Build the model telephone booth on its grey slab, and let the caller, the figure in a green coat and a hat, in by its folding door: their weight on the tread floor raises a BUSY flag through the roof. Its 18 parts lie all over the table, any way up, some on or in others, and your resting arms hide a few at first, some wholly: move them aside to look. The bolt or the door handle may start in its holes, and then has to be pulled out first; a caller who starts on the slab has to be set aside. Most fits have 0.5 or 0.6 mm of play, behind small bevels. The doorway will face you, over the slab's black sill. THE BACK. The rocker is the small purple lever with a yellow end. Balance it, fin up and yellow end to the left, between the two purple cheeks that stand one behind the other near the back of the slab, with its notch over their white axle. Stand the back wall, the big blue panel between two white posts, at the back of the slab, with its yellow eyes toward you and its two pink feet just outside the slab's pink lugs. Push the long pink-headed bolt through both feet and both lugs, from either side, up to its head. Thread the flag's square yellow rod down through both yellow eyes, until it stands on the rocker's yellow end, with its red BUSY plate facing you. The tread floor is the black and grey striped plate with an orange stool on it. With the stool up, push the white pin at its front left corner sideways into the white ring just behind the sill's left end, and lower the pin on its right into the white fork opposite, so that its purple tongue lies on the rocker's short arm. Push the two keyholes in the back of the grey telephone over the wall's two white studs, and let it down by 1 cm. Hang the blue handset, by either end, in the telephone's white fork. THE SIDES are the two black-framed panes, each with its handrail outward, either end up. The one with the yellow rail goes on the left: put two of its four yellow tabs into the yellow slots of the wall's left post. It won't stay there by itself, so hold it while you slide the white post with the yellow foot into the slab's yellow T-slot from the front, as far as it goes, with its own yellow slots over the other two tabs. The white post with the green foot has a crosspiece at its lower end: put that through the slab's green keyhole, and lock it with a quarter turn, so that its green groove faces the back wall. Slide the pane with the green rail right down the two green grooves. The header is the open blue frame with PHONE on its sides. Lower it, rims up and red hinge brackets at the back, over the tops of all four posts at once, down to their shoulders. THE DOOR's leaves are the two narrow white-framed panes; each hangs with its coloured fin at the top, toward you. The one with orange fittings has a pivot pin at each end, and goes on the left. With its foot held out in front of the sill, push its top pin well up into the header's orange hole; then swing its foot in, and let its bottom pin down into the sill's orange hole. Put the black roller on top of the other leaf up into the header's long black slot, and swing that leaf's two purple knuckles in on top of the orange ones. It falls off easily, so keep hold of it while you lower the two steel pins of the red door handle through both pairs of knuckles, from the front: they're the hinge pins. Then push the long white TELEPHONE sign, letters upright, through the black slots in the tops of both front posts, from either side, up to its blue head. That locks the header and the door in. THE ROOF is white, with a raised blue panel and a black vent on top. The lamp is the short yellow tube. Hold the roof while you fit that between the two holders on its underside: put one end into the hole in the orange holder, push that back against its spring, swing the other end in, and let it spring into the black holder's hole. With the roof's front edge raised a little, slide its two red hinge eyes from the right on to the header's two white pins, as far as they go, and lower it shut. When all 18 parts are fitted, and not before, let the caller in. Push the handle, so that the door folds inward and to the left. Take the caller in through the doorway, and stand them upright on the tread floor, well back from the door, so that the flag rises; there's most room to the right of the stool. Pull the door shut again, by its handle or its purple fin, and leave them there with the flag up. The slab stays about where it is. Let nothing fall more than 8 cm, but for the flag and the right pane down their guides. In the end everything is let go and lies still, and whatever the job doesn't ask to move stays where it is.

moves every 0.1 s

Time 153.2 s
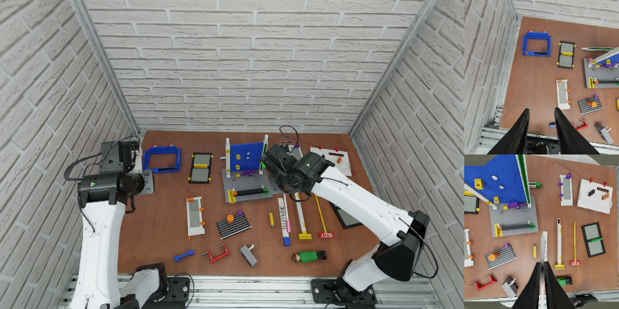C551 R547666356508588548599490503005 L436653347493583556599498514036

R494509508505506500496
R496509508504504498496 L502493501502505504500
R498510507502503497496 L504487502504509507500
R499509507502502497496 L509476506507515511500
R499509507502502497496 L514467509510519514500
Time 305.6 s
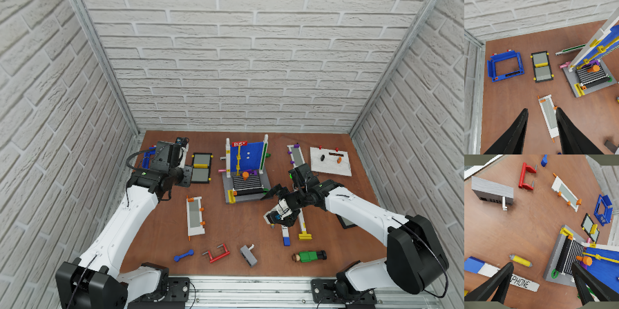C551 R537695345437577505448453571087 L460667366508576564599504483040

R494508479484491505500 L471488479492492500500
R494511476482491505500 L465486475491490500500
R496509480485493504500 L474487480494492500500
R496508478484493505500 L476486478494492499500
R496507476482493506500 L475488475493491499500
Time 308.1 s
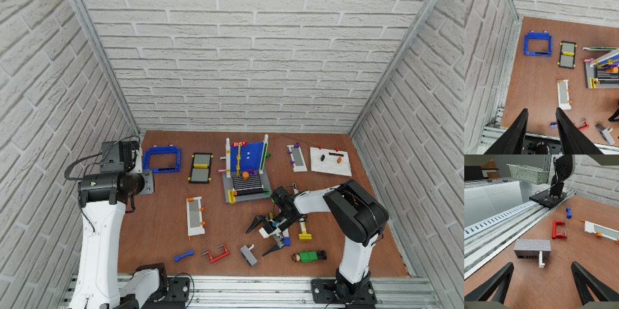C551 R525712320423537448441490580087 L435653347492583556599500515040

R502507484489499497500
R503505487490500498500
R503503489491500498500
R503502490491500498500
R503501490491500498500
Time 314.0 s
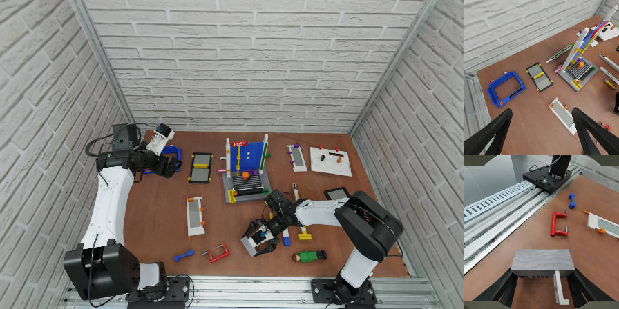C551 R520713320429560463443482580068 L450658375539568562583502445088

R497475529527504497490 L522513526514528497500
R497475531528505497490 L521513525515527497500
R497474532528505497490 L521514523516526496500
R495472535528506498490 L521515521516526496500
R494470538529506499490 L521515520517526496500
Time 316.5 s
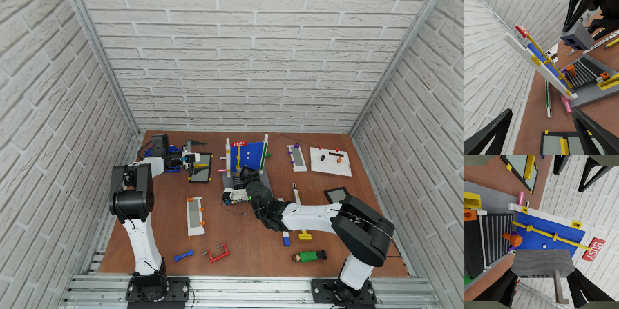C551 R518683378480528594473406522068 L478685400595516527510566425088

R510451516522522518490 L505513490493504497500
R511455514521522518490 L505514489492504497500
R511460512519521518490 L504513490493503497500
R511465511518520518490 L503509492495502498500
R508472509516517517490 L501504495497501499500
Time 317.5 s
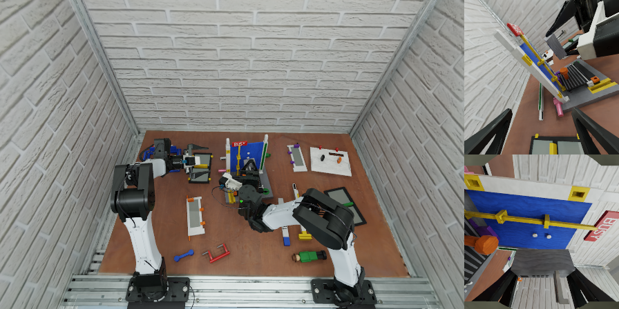C551 R523683385514504599491401505068 L479689397596515522509560420088

R502490511508504511490 L500498502
R502492511507504509490 L500498502
R502489511506503508490 L500498502
R502485511506502508490 L500498502
R501481512506501508490 L500498502
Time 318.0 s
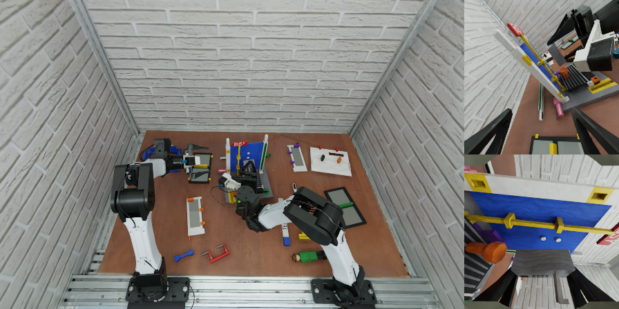C551 R523687388518503598491400504068 L479689397596515522509560420088

R500480514506500508490 L500499502
R499480515505500508490
R498482515505499507490
R497483513505499507490
R497484513505498506490
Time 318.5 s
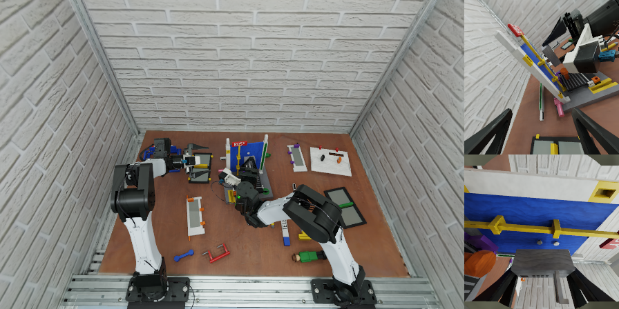C551 R523686391520502598493400503068 L479689397596515522509560421088

R497485513504498506490
R497483512504498506490
R497482510504498506490
R496484507504498506490
R497485506504498506490
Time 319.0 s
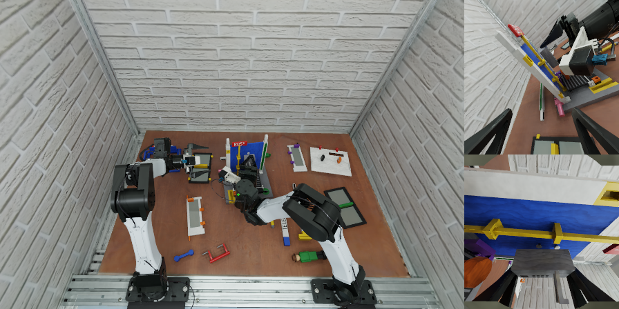C551 R523686393520502598493400503068 L479689397596515522509561421088

R497485506505498506490
R497484505505498506490
R498486505504498506490
R499489503503499505490
R499491501503499504490
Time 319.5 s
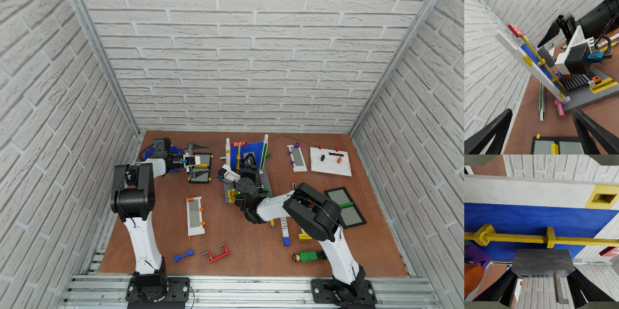C551 R522684394519500598495400501068 L479689397596515522509561421088

R500492500502500504490
R500493500502500503490
R500495500
R500496499
R500497499
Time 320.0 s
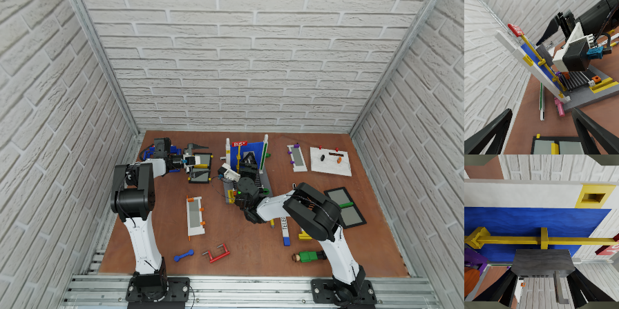C551 R522683395518499598498400499068 L479689397596515523509561421088

R501497499
R501498499
R501498499
R501498499
R501498499
R500498499
R500498499
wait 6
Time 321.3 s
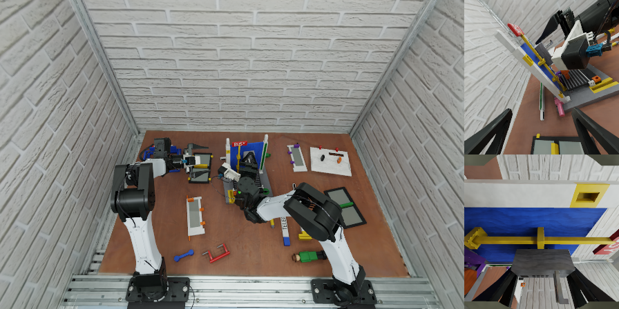C551 R522682395518499598499400499068 L479689397596515523509561421088

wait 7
R501501501
R501501501498500500490
R501501501
R501500501497500500490
R501501502
R500502503
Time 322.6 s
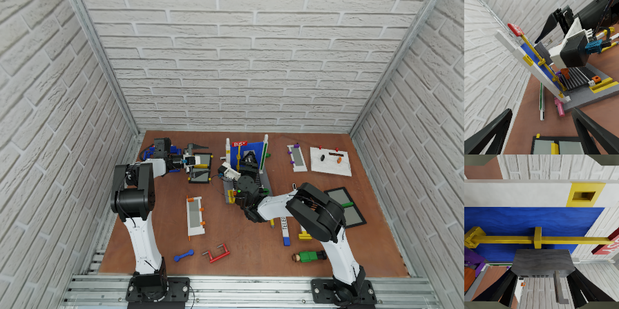C551 R522681394518500598499400501068 L479689397596515523509560421088

R500503503
R500502504
R500501504
R500501504
R500500504
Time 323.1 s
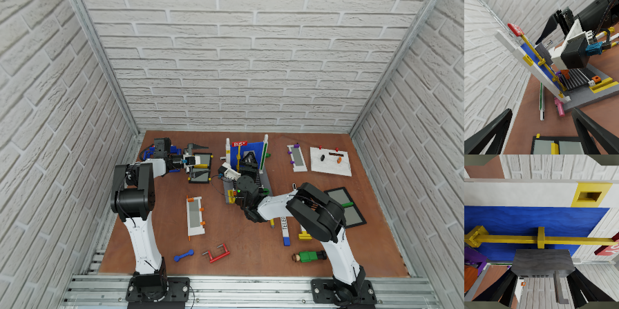C551 R522682395518501598498400502068 L479689397596515523509560421088

R500500504
R500500504
R499500503
R499501501
R498502500
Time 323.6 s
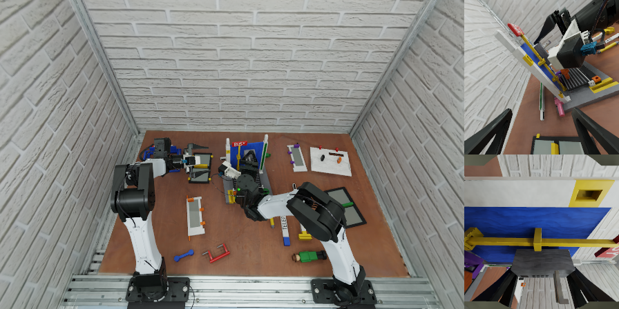C551 R522681396519501598499400501068 L479689397596515523509560421088

R499503500
R499503500
R499503500
R499502500
R499503500
R500503500
R500503500
R500503500
R500503500
R500503500
R500503500
R500503500
R500503500
R500502500
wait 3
R500501500499500499490
R500502501
R500502501
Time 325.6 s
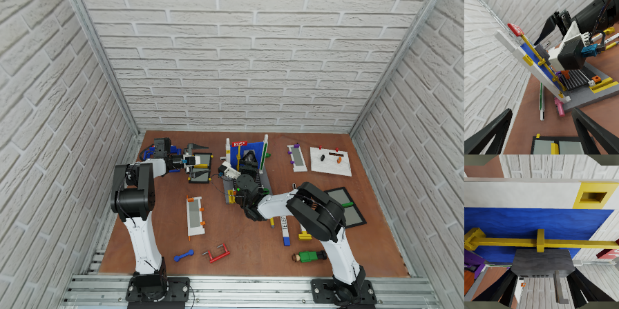C551 R522682396519502598498400502068 L479689397596515523509560421088

hold
R500501502
R500500502
R500500502
R500499502
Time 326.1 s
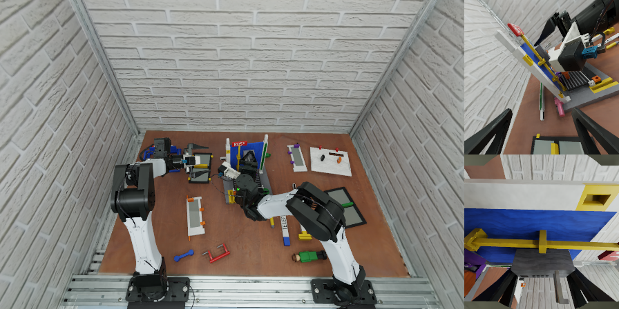C551 R522682396518502598498400503068 L479689397596515523509560421088

R500499502
R500500502
hold
R500501501
R500500501
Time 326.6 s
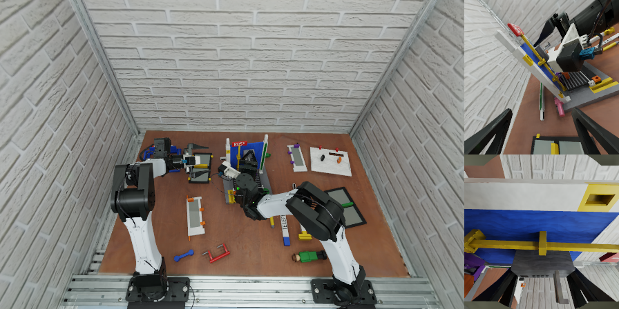C551 R522682397519502598498400503068 L479689397596515523509560421088

R500499501
R500499502
hold
R499499502
R499500502
R499499503499500500490
R499499503
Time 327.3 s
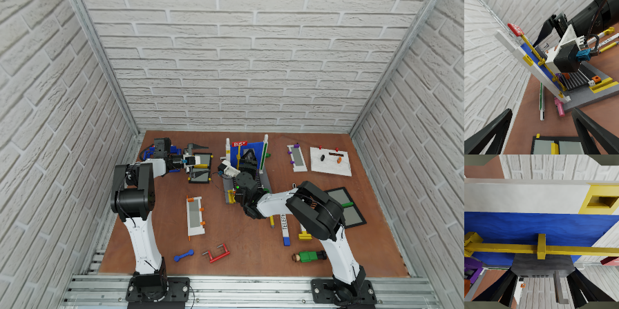C551 R522682398519502598498400503068 L479689397596515523509560421088

R499499503
R499499502
R499499503499500500490
R499498503
R499498503
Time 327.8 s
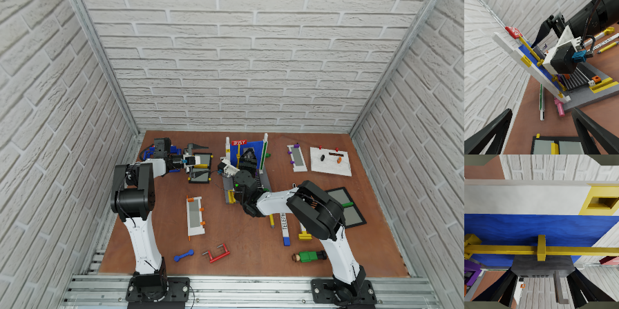C551 R522682399519503598498400504068 L479689397596515523509560421088

R500498503499500500490
R499498503
R499498503498500500490
R499498503
R500499503
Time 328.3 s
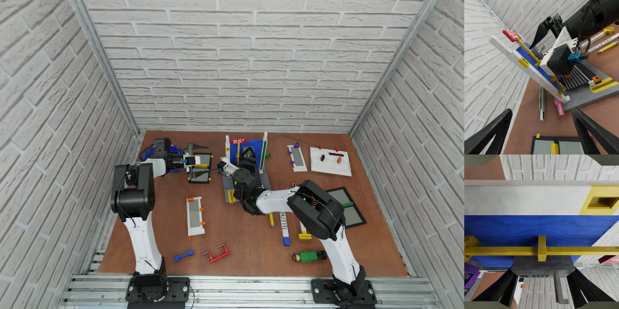C551 R522682400520505598498400505068 L479689397596515523509560421088

R500499502
R500500500
hold
R500500499
hold
R500500498500500500490
R500500497501499500490
R500500497
R500501496
R500501495502499500490
R500501494
R500501493503498500490
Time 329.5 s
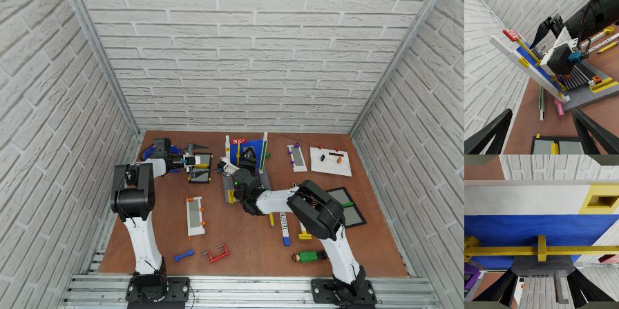C551 R522682400520504598499400504068 L479689397596515523509560421088

R500501493
R500503494
R500504495
R500505495
R500506495
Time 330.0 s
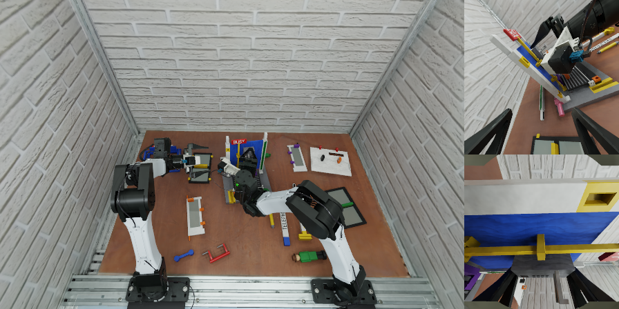C551 R522682399519502598500400502068 L479689397596515523509560421088

R501507495
R501508495
R501509495
R501510495
R501511495
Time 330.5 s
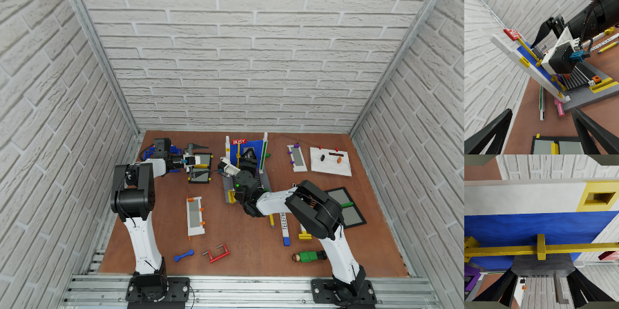C551 R522682399519502598501400501068 L479689397596515523509560421088

R500512495
R500513495
R500514495
R501514495
R501514495
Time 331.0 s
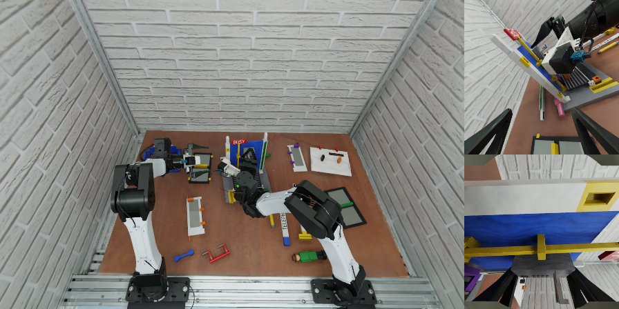C551 R522682399519501598501400501068 L479689397596515523509560421088

R500514495
R500514496
R500514496
R500513496498500497490
R500513497498500497490
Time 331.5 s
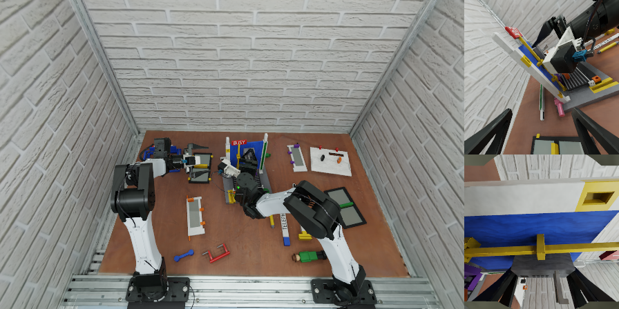C551 R522682398519500598502400499068 L479689397596515523509560421088

R500512498497500497490
R500512499497500497490
R500512499497499496490
R500512499496499496490
R500512499496500496490
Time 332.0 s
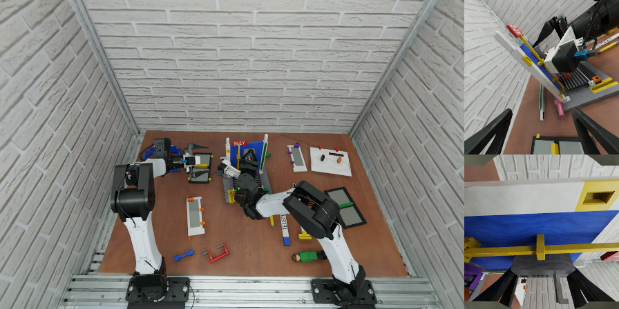C551 R522682398519499598503400499068 L479689397596515523509560421088

R500512500496500496490
R500512500496500496490
R500510500496500496490
R500508500496500496490
R500507500496500496490
R499505500496499496490
R499503501496499496490
R500502501496499496490
R499500501496499497490
R499498501496499497490
R499499501496499497490
R499499501497499497490
R499499501497499498490
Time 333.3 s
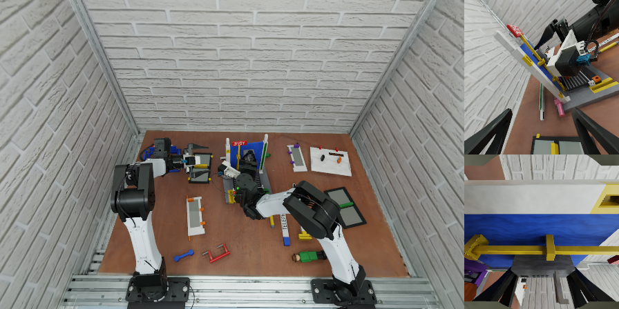C551 R522684398519502598500400502068 L479689397596515523509560421088

R499496500
R500497500
R500498500
R500499500
R500500500
R500501500
R500502500
R500503500
R500505500
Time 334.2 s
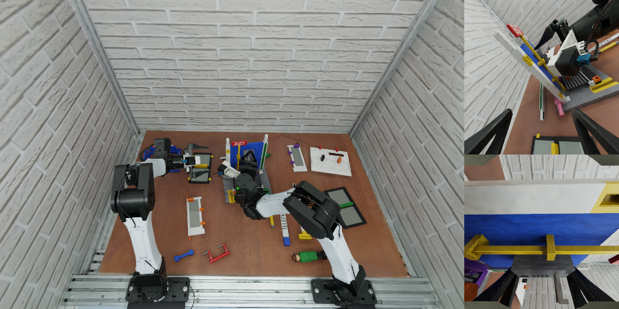C551 R522685398518502598501400502068 L479689397596515523509560421088

R500504500
R500504500
R500504500
R500504500
R500504500
R500504500
R500504500
R499504500
R500502499500500499490
R500500499500500500490
R500500499500500500521
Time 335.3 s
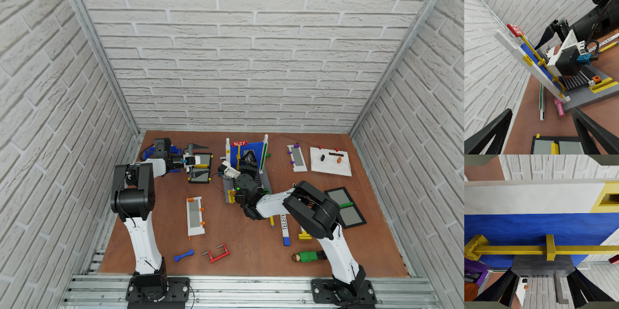C551 R522685398518502598501400501070 L479689397596515523509560421088

R500500499500500500521
R500499500500500500516
R500491500502500502500
R500490500502501502500
R500490500502501502500
R500490500502501502500
R500490500502500502500
R499491496502500502500
R498491491502500502500
R497491484
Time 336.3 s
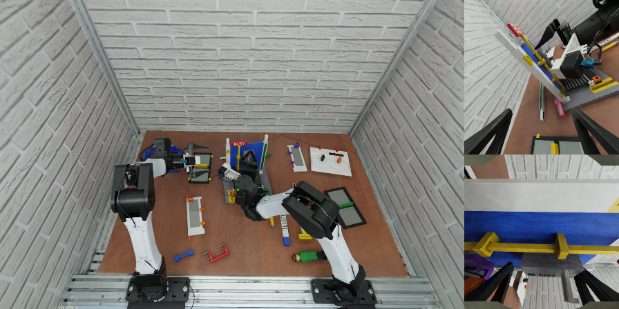C551 R522687397518503598499400503088 L479689397596515523509560421088

R495491479
R495491478
R495491480
R496491483
R497491485
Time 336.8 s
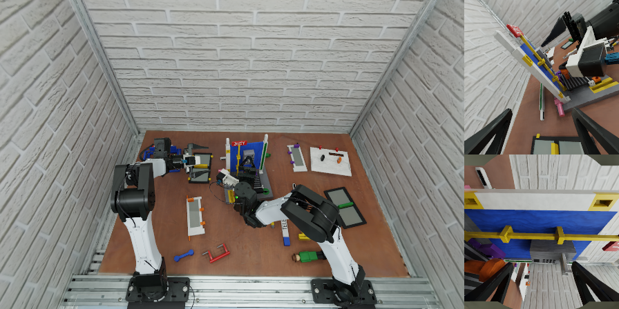C551 R520689391516503599498400504088 L479689397596515523509560421088

R499487487502502503500
R501484489503502503500
R502483489503503504500
R502482492503502504500
R502481494503502504500
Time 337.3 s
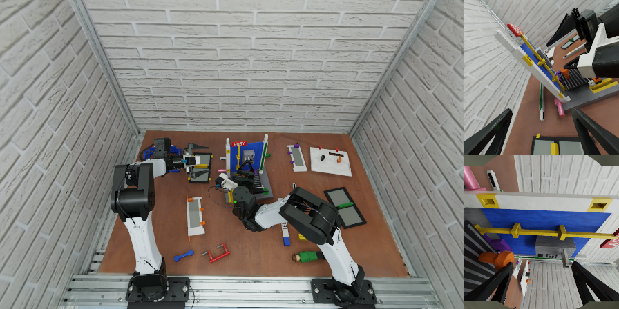C551 R519690388516504599497400504088 L479689397596515523509560421088

R502481496503502505500
R502481497503502505500
R502481497503502505500
R502481497503502505500
R502482497503501504500
R501488498502501503500
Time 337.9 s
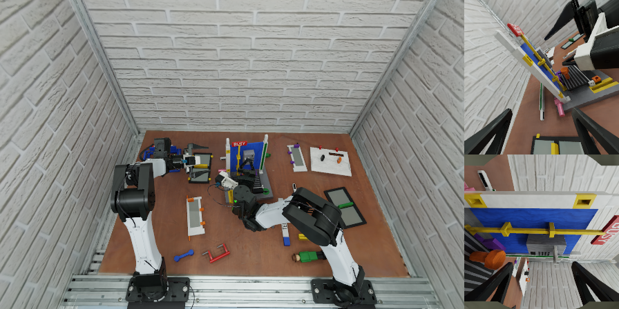C551 R520685387518502598500400503088 L479689397596515523509560421088

R501496499
hold
hold
hold
hold
R502496490497500500500 L500502497492497500500
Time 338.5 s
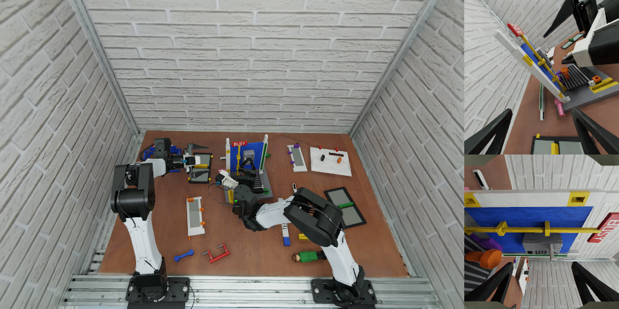C551 R520685387518502598501400502088 L479689397596515523509560421088

R505492479493500499500 L500505495484495501500
R511479475491499500500 L500506491478493502500
R516467478491499503500 L500504488475491503500
R516476487492500503500 L500500488480493503500
R521484497491499504500 L500495488482493503500
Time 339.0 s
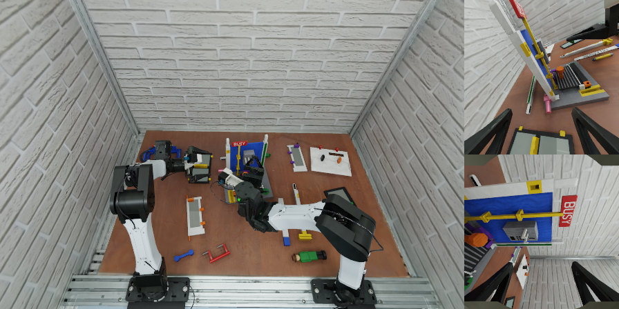C551 R523672379516508598508401507088 L479693395594522525514541410088

R524492503488498504500 L500494488482493503500
R524494505488497503500 L500495487483493503500
R531491512488499507500 L500496485482493503500
R533493517488500510500 L500496484482492503500
R533497521488500511500 L499497484482492503500
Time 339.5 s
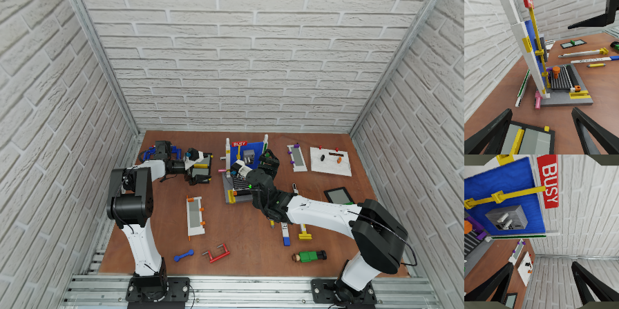C551 R535665382515521597519403518088 L479693391591531526521519404088

R535496520488501513500 L499497483482492503500
R536495516488501514500 L499497484483492503500
R538494514488502515500 L499497482482492503500
R525496509490501511500 L499496486488494503500
R526497505490502511500 L499496486487494503500
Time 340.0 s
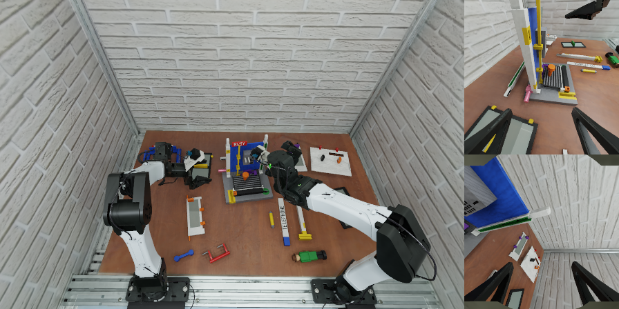C551 R551663388516533593536410526088 L479694386588539526529500404088

R529498503489503512500 L498498484486493504500
R535496502489505514500 L498499481484492504500
R543491500490507516500 L498499478483492504500
R542492495490507517500 L497499478482491504500
R536495492490506515500 L497499479483492504500
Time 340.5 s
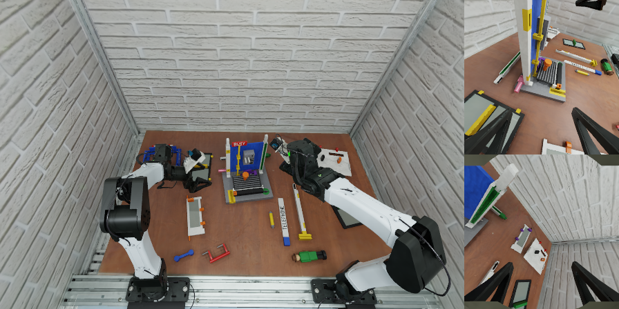C551 R566660388518545587554421530088 L478695380584547525537482409088

R535497489489507516500 L497501477482491504500
R535497486488508517500 L497502475481490505500
R531498486489507515500 L497501477483491505500
R532497481489508517500 L496501476482491505500
R531498476489509518500 L495502474481490506500
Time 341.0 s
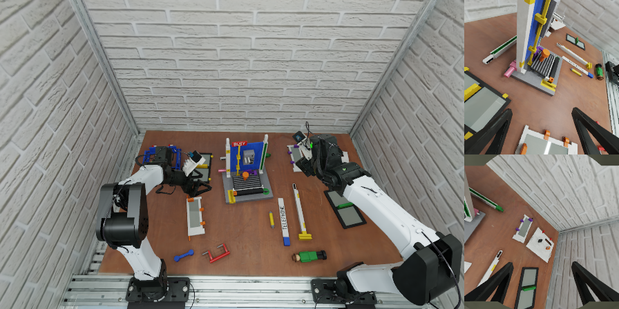C551 R580658384518557580571436530088 L477696373580556522547464419088

R525499479491507515500 L496502476484491505500
R525498475491509516500 L495503474483490506500
R525499472490510518500 L494503472481489507500
R520499477491508515500 L495503477485491506500
R520497472491509516500 L495503474484490506500
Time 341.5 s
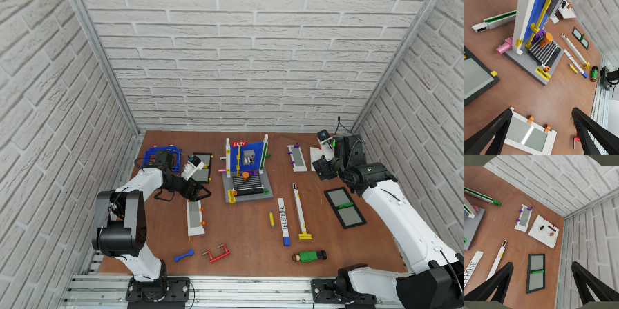C551 R591657376517567572585453523088 L476697365574565517558452435088

R519498468490510518500 L493505472482489507500
R522499461489513520500 L492505467479487508500
R522497457489514522500 L491505466478487509500
R515498454489514522500 L491506464478486510500
R512499454489514523500 L490507463477486511500
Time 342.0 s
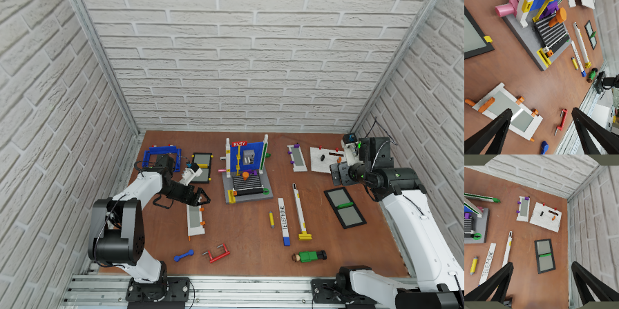C551 R601655363514576564597475508088 L474699355566575510571444457088

R508499456490514521500 L489508462477485512500
R507499458491514520500 L488508463478485513500
R504499465493512518500 L487508463478484513500
R503499470494510515500 L486507463478484514500
R503498479496507511500 L485507463479484514500
